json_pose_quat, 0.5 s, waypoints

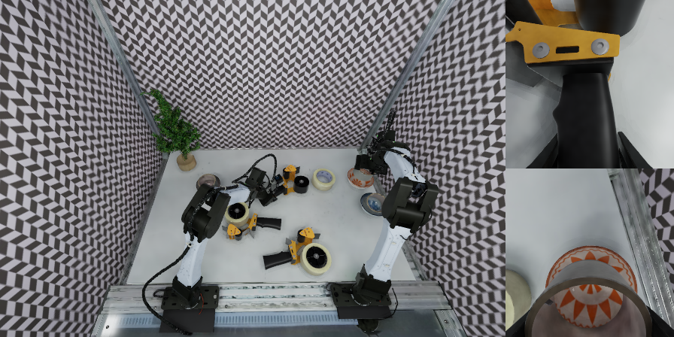R 489 -454 124, 37 -11 -92, -29 -96 0, 85. L 413 -18 26, 31 -61 -73, -89 -45 -1, 48. Camera -115 77 881, 63 0 -78, -1 -100 -1
{"right": {"position": [0.489, -0.454, 0.124], "rotation": [0.030, 0.970, -0.142, 0.197], "gripper": 0.085}, "left": {"position": [0.413, -0.018, 0.026], "rotation": [0.189, 0.793, -0.488, 0.313], "gripper": 0.048}}

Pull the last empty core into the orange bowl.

{"right": {"position": [0.487, -0.457, 0.077], "rotation": [0.030, 0.970, -0.145, 0.195], "gripper": 0.081}, "left": {"rotation": [0.191, 0.795, -0.484, 0.312], "gripper": 0.044}}
